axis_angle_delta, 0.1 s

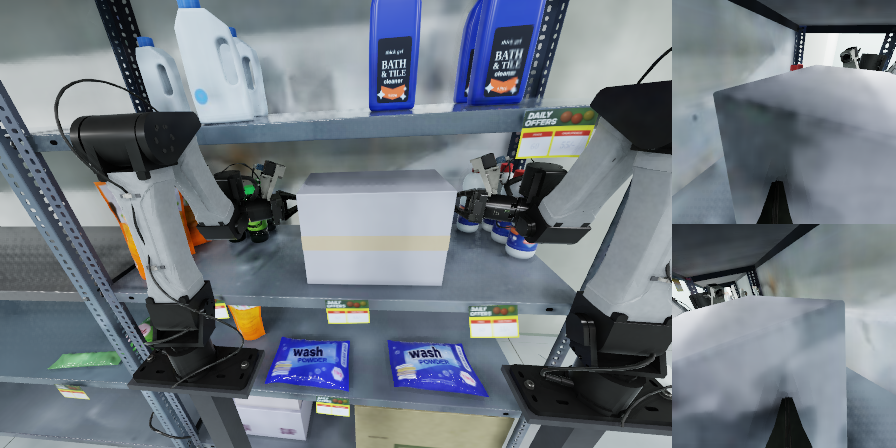R 341 -171 181, 44 90 1, 88 -43 -20, 0. L 344 178 180, 44 -90 0, -90 -44 3, 0. Camera -260 17 411, 89 12 -44, 11 -99 -5

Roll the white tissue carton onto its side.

right position: -0.5 -0.3 -1.7; rotation: -0.02 0.95 -0.31 4.6
left position: -0.7 -0.1 -1.5; rotation: -0.12 0.91 -0.40 3.8
